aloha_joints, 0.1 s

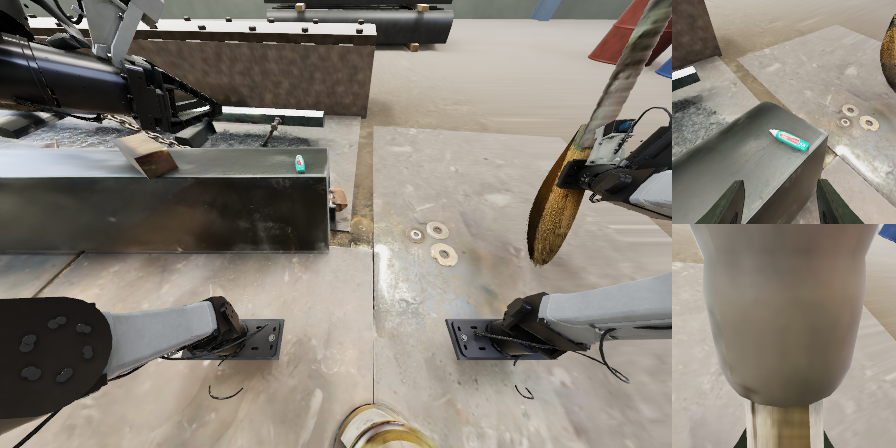R joints -39 84 47 14 -9 -18, 366 -559 290, 81 -44 -38, -38 -89 23, 26. L joints 25 71 91 -74 59 48, 278 271 480, 64 -65 -42, -71 -71 2, 49. Camera -47 69 602, 60 0 -80, 0 -100 0
[0.437, 1.246, 1.596, -1.293, 1.028, 0.846, 0.53, -0.674, 1.469, 0.827, 0.248, -0.159, -0.323, 0.28]

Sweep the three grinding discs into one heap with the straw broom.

[0.437, 1.246, 1.596, -1.293, 1.028, 0.846, 0.52, -0.731, 1.541, 0.861, 0.279, -0.145, -0.593, 0.00]
